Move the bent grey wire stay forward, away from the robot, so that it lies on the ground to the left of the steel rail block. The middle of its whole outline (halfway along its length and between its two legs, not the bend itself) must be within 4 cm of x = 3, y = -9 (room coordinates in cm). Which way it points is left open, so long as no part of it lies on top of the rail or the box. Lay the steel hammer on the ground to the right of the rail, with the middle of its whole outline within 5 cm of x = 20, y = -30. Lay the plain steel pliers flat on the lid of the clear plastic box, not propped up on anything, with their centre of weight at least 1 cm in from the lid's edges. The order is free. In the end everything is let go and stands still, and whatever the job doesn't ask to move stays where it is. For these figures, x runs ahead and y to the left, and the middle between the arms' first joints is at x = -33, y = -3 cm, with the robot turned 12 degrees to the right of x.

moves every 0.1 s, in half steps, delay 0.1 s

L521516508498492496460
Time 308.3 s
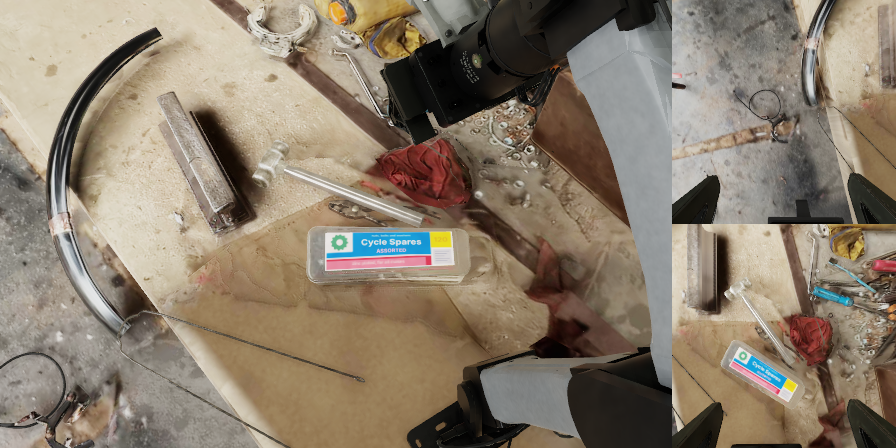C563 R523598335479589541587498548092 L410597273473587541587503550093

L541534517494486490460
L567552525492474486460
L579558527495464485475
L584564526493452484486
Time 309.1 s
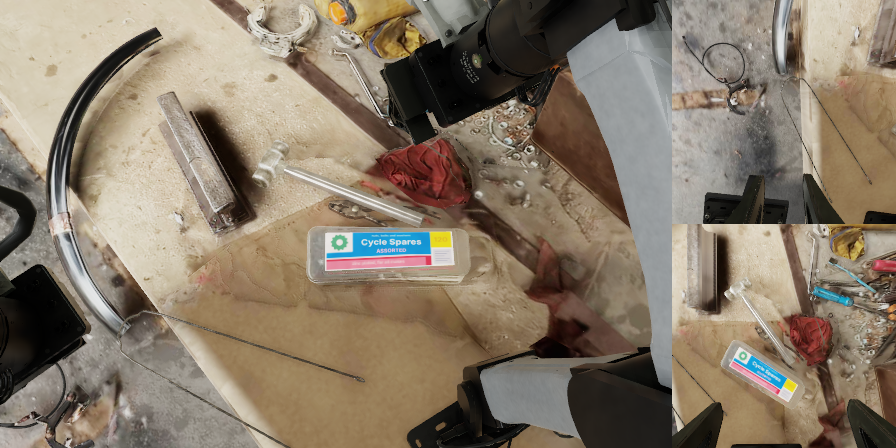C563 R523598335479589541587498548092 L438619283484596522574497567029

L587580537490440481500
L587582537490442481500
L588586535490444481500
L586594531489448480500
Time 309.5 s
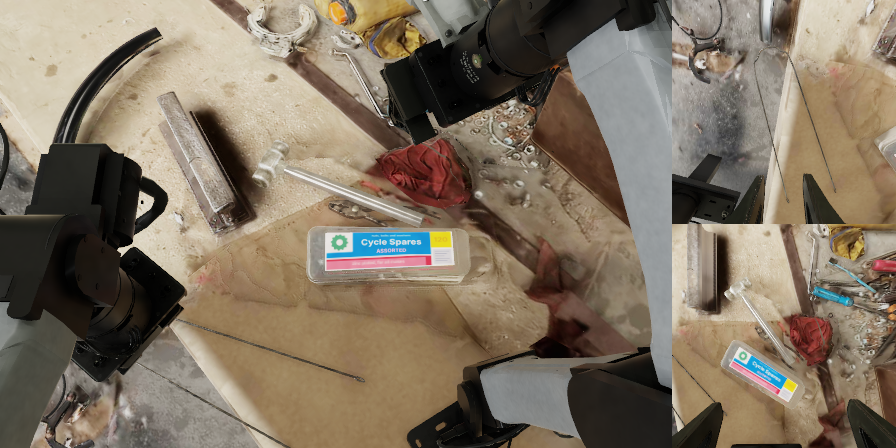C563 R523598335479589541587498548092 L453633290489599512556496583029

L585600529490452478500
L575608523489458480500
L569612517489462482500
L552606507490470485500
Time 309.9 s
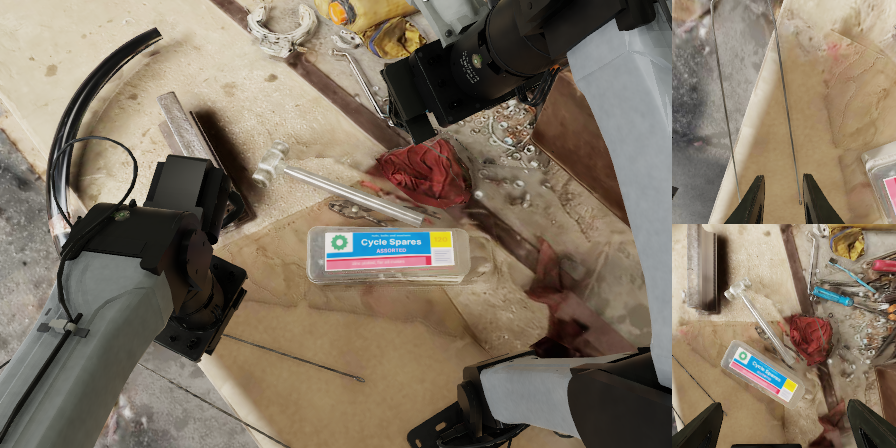C563 R523598335479589541587498548092 L464649296496600507541496591029

L539596500491476488500
L526572499493482492500
L520554498494488494500
L515530497496492495500
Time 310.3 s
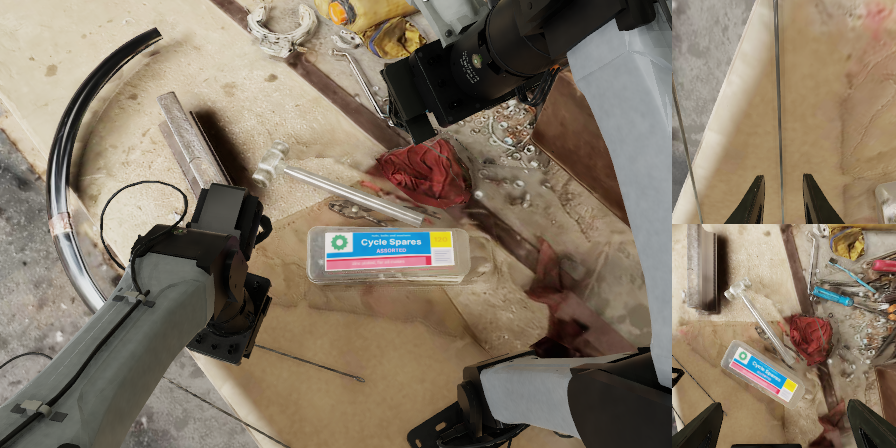C563 R523598335479589541587498548092 L469664297500600503530497595029

L511514497498496496500
L510506499
L507506500
L507506500
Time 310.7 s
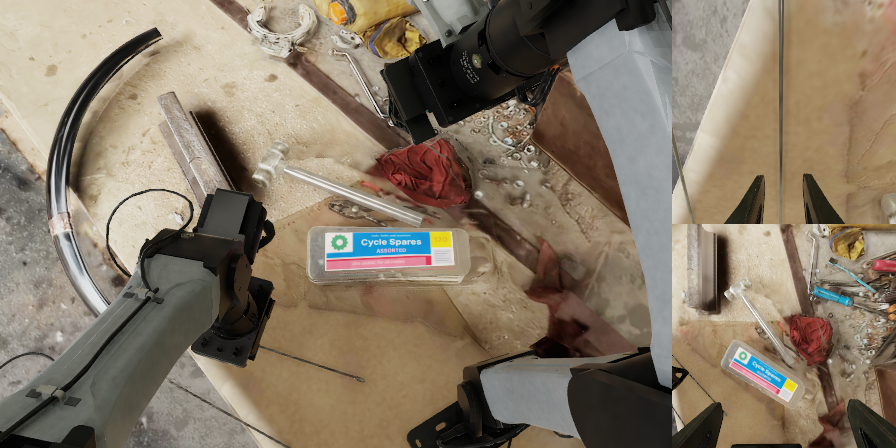C563 R523598335479589541587498548092 L470666296502600502528498596029

L507504500
L507504500
L507504500
L507504500
L507504500
L507504500
L504504500
L503504499
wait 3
L501516498
L501528498
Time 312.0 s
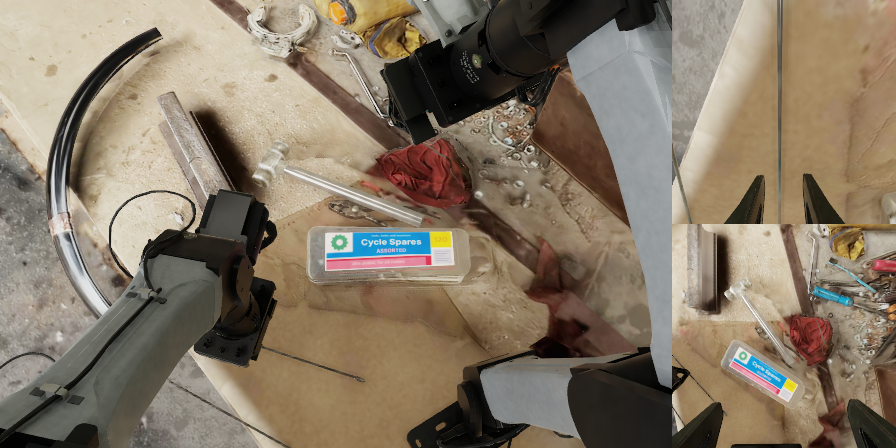C563 R523598335479589541587498548092 L470667297502600502528497596029

L500532496
L500526496
L501516498
L501512498
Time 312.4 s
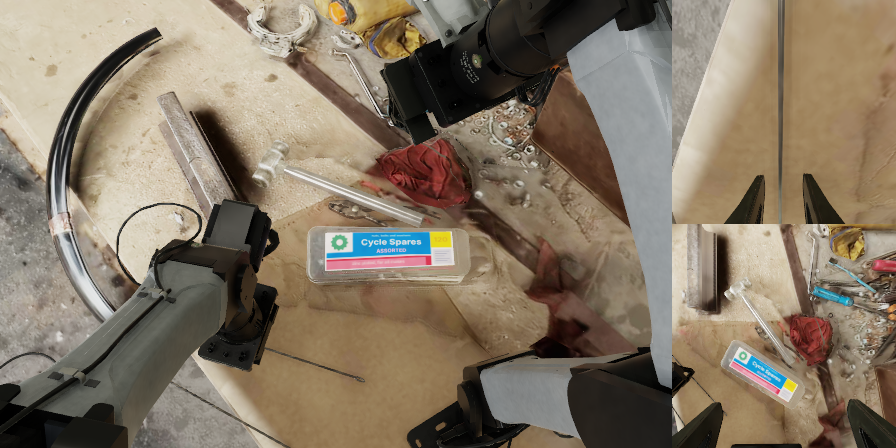C563 R523598335479589541587498548092 L470671296502600502528498596029

L501514498
L501516498
L501518498
L502520497
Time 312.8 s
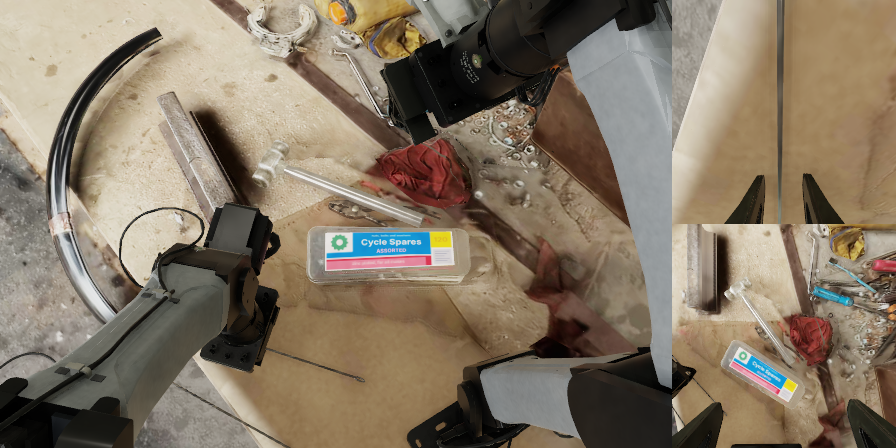C563 R523598335479589541587498548092 L470673296502600502528497596028

L500520496
L500520496
L500520496
L500520496
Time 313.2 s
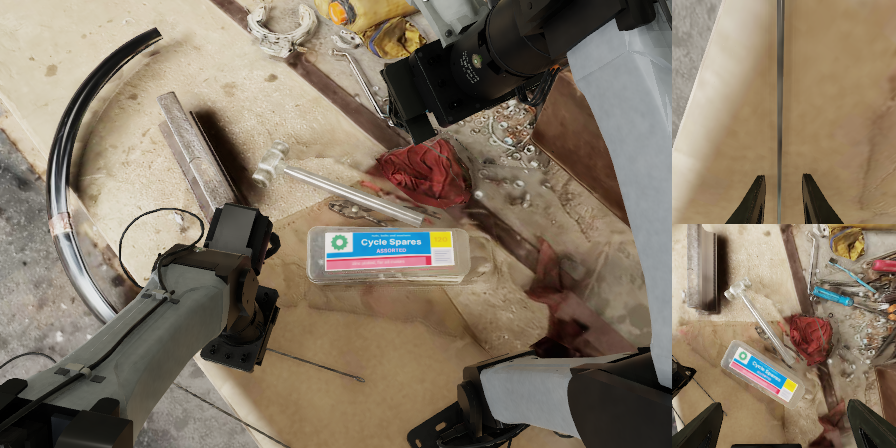C563 R523598335479589541587498548092 L470673297502600502527497596028

L500520496
L500520496
L500520496
L500520496
L500520496
L500520496
L500520496
L500520496
L500520496
L500512496497502501495
L500504496497502501495
L501504494496502502492
L500504496497502501492
L500504496497502501492
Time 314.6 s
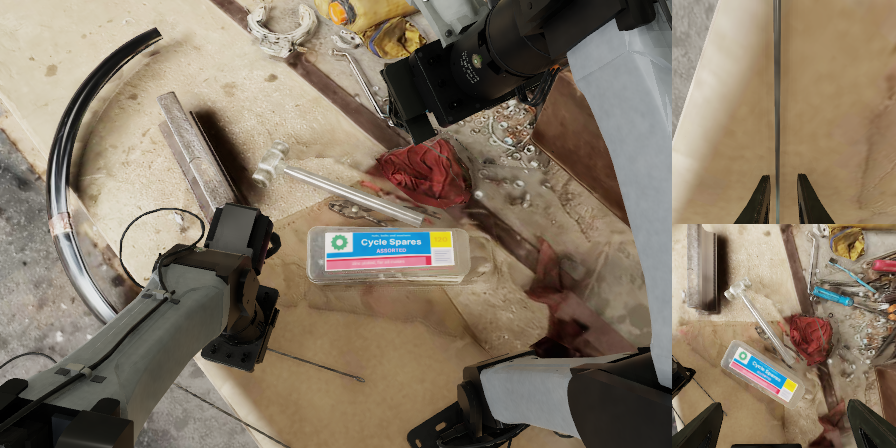C563 R523598335479589541587498548092 L471673297502600503528497596018

L499504495497502501492
L499504495497502501494
L499504495497502501495
L499504495497502501495
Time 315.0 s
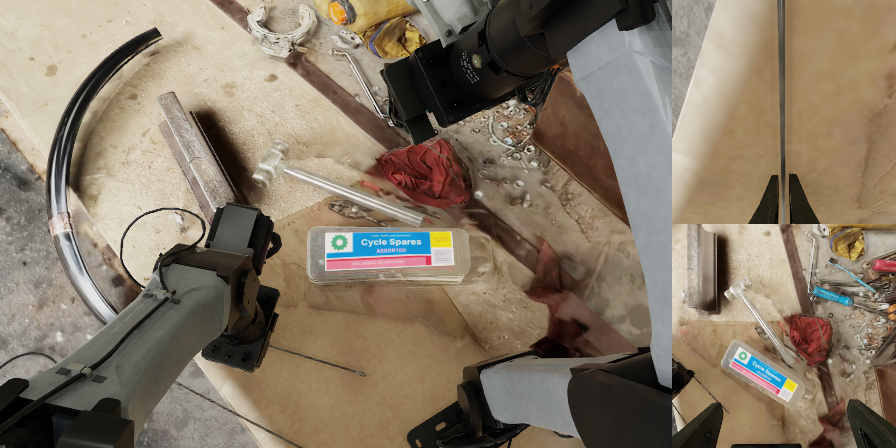C563 R523598335479589541587498548092 L471673297502600503528497596006

L499504495497502501495
L499504495
L499504495
L499504495
L499504497497502501506
L498504496
L499504497
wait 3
L498504499
L498504499
hold
L499504497
L498488499
L499472497
L497440505
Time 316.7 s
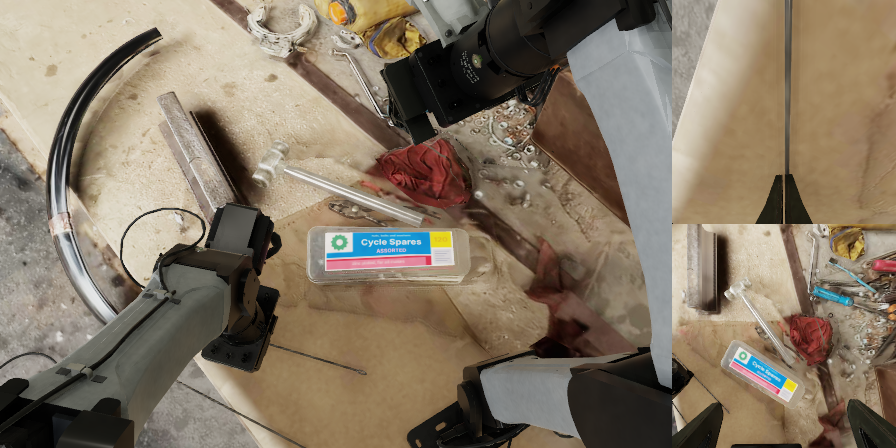C563 R523598335479589541587498548092 L470673294502600499528500596004

L498406527507504500500
L484390579517516498500
L469390614521528496500
L458418624520534498500
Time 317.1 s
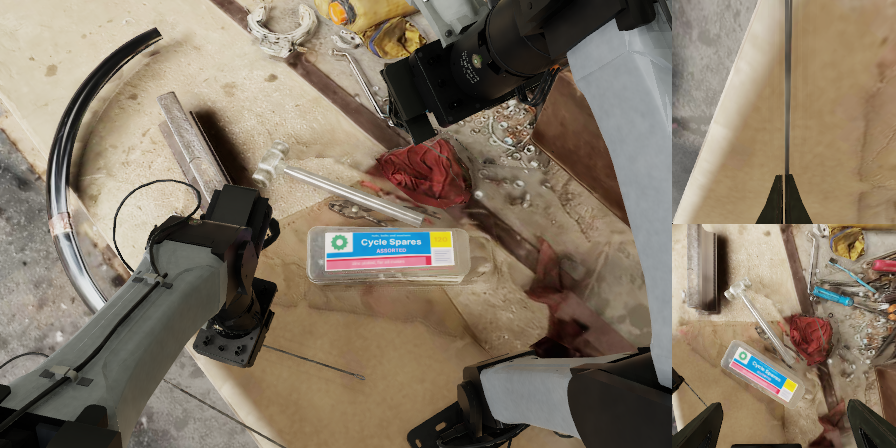C563 R523598335479589541587498548092 L469660300501600497533502595004

L453460609512536500500
L458482593507536500500
L468482572509528501500
L468486572512520500500
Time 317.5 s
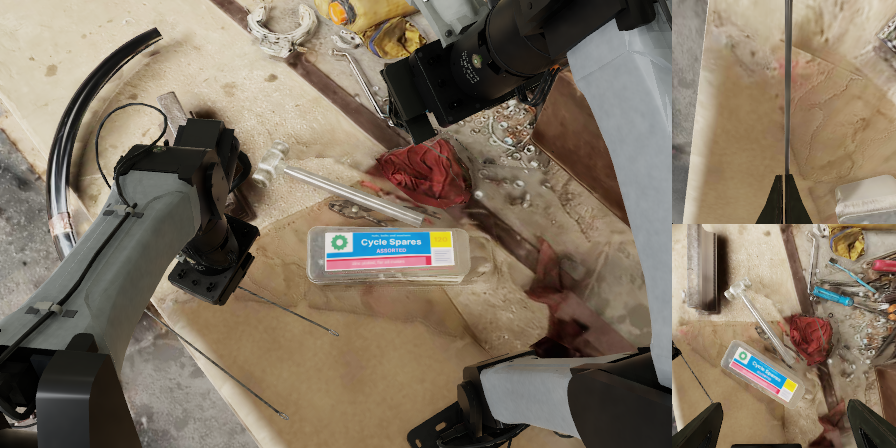C563 R523598335479589541587498548092 L463659313502600498545501589004

L465494577509514501500
L460504581509510501500
L469520558507508500500
L479524536507506500500
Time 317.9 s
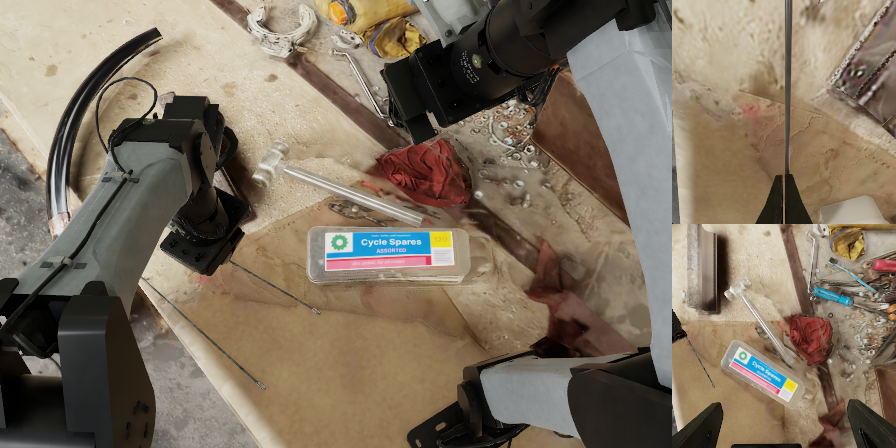C563 R523598335479589541587498548092 L459663323502600498551501586004

L487522527509504501500
L490520522509502501500
L489520512
L489512507
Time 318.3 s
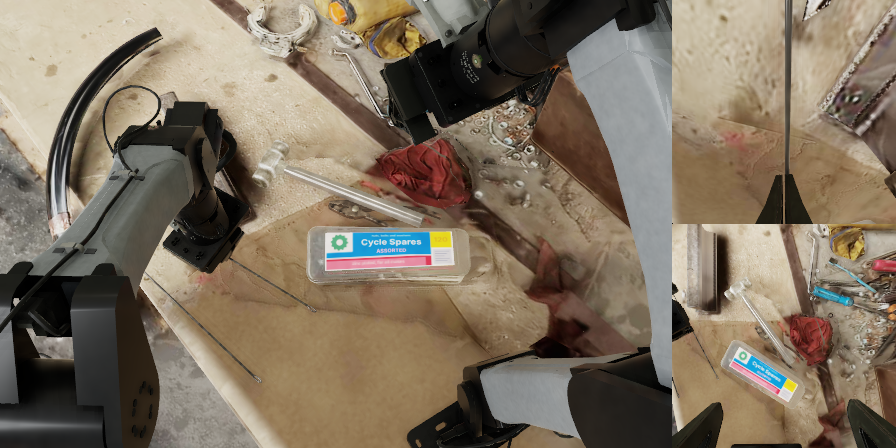C563 R523598335479589541587498548092 L458667325502600501552498585004

L489508507
L489508507
L489510507
L489512507
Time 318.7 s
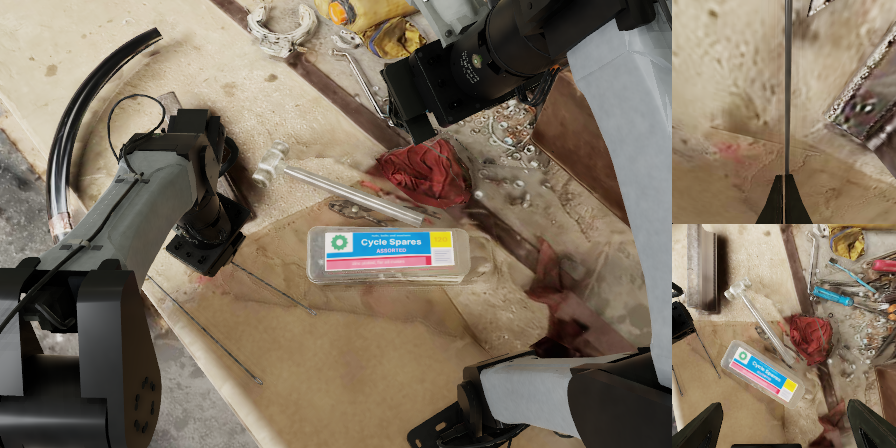C563 R523598335479589541587498548092 L458670325502600500552499585004

L489512507
L489510507
L488506505
L488504505
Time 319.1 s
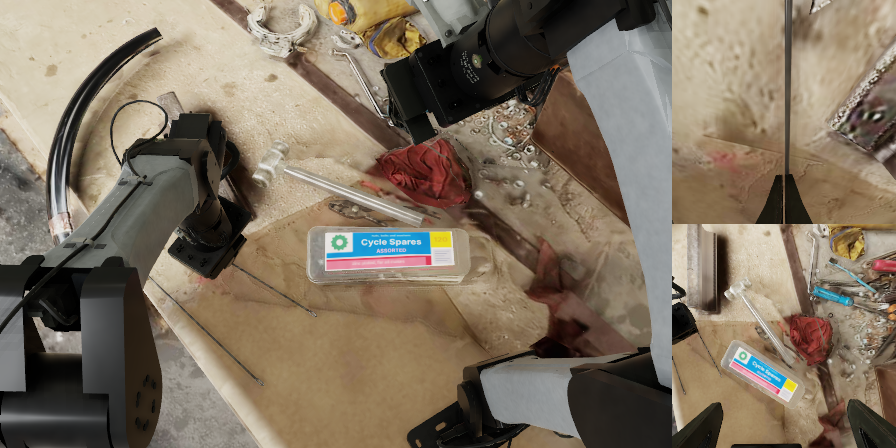C563 R523598335479589541587498548092 L458672326502600501552498585004

L488504505
L488504505
L488504505
L488504505
L489504503
L488504505
L489504503
L489504503
L489504503
L489504503
L489504503
R483520509500492500460 L489494503502500501527
R466540519501484503460 L489484503502500501527
R444568530501472503479 L491458504502500501515
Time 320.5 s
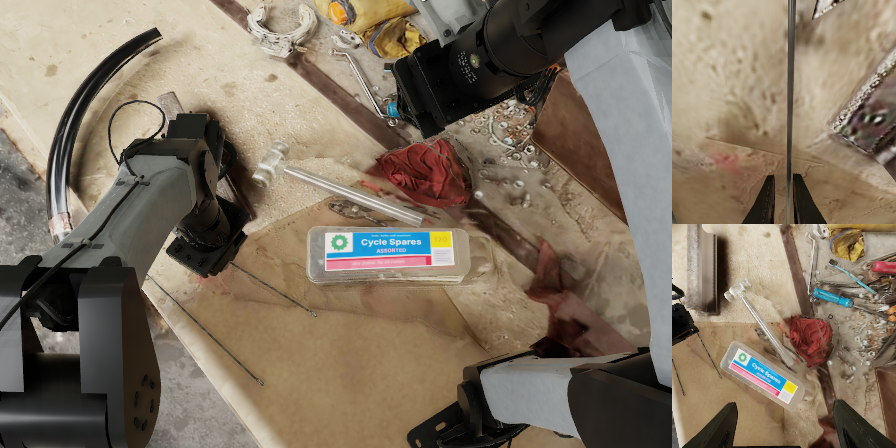C563 R522600336479588542587498549062 L458672326502600501552498585022

R429584531498462503500 L498432503
R419594532498454503500 L493392505509508505500
R414602533496450502500 L488360509520514509500
R413608531496450502500 L478340499528526516500
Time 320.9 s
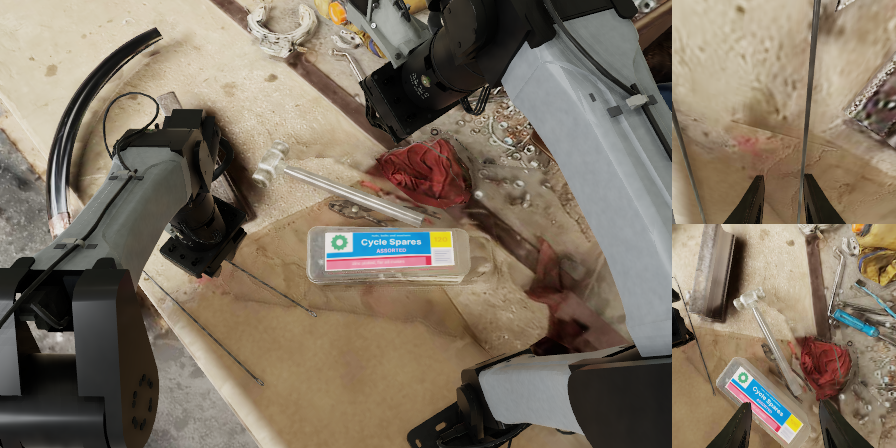C563 R511613344470587539578498563051 L457668322502600495554503584030

R414610529496450502500 L468322491536536521500
R421614524497454505500 L463328481536542526500
R426618520497456505500 L461346468532544528500
R438624511496460502500 L459370455527544529500
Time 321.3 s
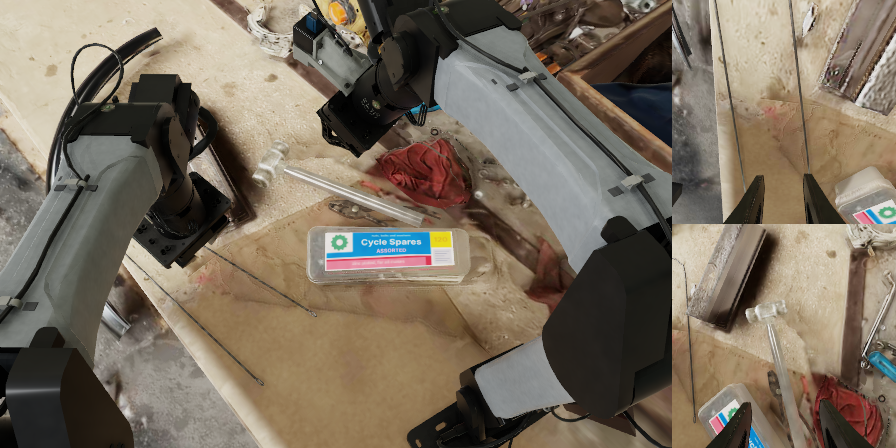C563 R497633352460586532560498580051 L454644319494599510569497573030

R445628507496464502500 L457384450522544529500
R462618499495472501500 L462396455519538527500
R472608493495478501500 L465406461518532524500
R481580489495482501500 L474440473513522517500
